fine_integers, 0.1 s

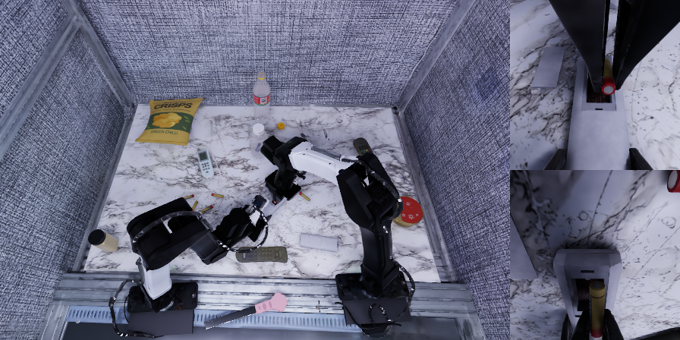R 283 -54 40, -16 18 -97, -73 -68 0, 9. L 242 -1 13, 59 -63 -51, -73 -68 0, 44. Camera -100 20 882, 51 0 -86, -5 -100 -3
28285,-5437,4000,-27759,12068,3392,925,24204,-107,1266,22325,-9732,12711,4439

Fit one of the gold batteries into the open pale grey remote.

28574,-5672,3516,-27746,12055,3335,0,24222,-121,1295,22324,-9732,12711,2042
